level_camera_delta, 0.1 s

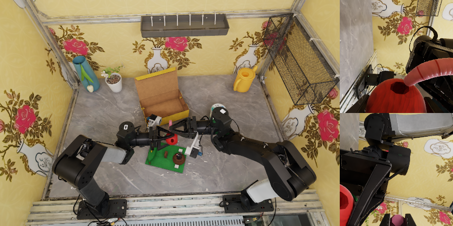R -1 671 366, -100 1 -5, 0 -98 -21, 15. L -8 743 362, 100 1 3, 1 -100 2, 57. Camera 919, -1 84 55, 100 2 0

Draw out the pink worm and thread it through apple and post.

R503504496505500499485 L500500500500500500490
